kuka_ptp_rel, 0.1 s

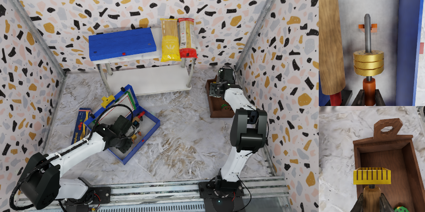R joints -6 110 80 -24 2 3, 494 -362 104, 60 -10 -79, -17 -99 -1, 21. L joints -38 80 47 -40 -3 5, 226 133 63, 26 -16 -95, -67 -74 -6, 15. Camera -121 -12 949, 53 -3 -85, -5 -100 0

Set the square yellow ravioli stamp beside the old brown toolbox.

R: PTP_REL {A1 2.76, A2 -0.10, A3 0.40, A4 -1.26, A5 4.38, A6 5.89}
R: GRIP(0.0)
L: PTP_REL {A1 -0.01, A2 0.00, A3 0.00, A4 0.00, A5 0.00, A6 -0.05}
L: GRIP(0.0)
